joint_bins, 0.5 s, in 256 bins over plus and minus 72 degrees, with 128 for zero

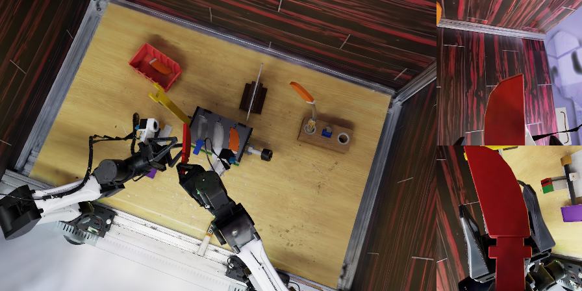R joints 52 74 89 -49 -9 84, 204 1 371, 38 75 -55, -25 -49 -84, 18. L joints -43 68 27 61 5 -103, 265 39 342, 63 -70 33, -7 37 92, 58. Camera 69 -144 1469, 20 7 -98, 33 -94 0

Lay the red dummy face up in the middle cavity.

128 128 128 128 128 128 0 129 121 122 127 129 128 162
